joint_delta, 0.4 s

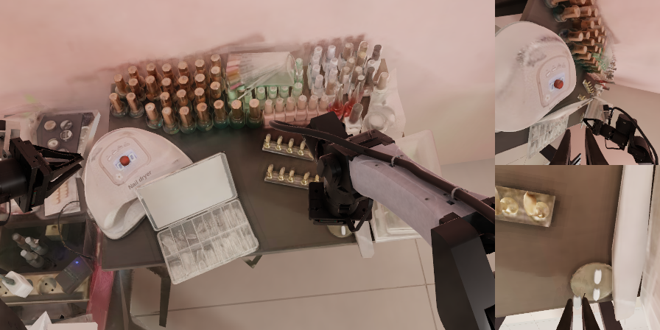R joints 17 108 69 -52 3 25, 316 -144 34, 1 -5 -100, -13 -99 5, 7. L joints 28 108 81 -52 58 -15, 400 282 166, 49 -69 -53, 32 -42 85, 12. Camera 42 36 823, 45 -4 -89, -9 -100 0

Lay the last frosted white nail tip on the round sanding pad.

R492521503500507492494
